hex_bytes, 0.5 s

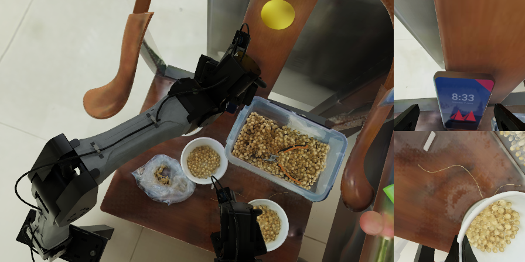R 99 802 -31, 18 95 27, 94 -25 25, 5. L 80 734 327, 28 71 65, 92 0 -40, 92. Camera 871, 0 97 24, 100 0 0

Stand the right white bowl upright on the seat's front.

8F25A97827D07F3806FFF79A7EC8EC8027D5809000
